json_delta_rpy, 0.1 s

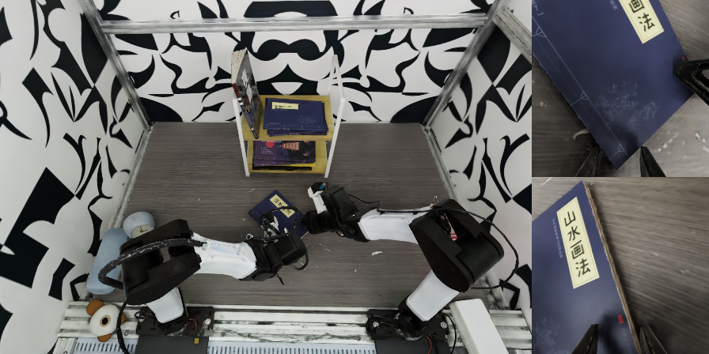R 296 -63 20, 38 49 -79, 35 -86 -37, 32. L 206 11 20, 55 -27 -79, 12 -91 39, 30. Camera -122 45 873, 57 3 -82, 2 -100 -2

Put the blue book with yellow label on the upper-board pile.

{"right": {"position": {"x": 1.3, "y": -2.2, "z": -2.1}, "rotation": {"roll": -0.3, "pitch": -0.2, "yaw": -0.2}}, "left": {"position": {"x": -1.9, "y": -0.7, "z": -2.3}, "rotation": {"roll": 0.2, "pitch": -0.1, "yaw": 0.2}}}
